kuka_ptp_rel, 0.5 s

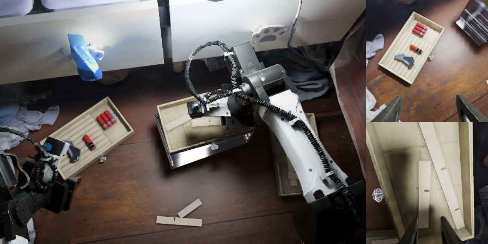R joints 13 118 113 -73 -11 -75, 422 -116 162, 14 24 -96, 99 -2 14, 30. L joints 16 78 67 -54 23 40, 321 272 190, 48 -28 -83, -50 -87 0, 70. Camera 143 26 967, 32 -5 -95, -14 -99 0

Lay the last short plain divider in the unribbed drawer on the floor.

R: PTP_REL {A1 2.67, A2 -5.57, A3 1.59, A4 -7.46, A5 0.69, A6 1.68}
R: GRIP(40.0)
L: GRIP(70.3)
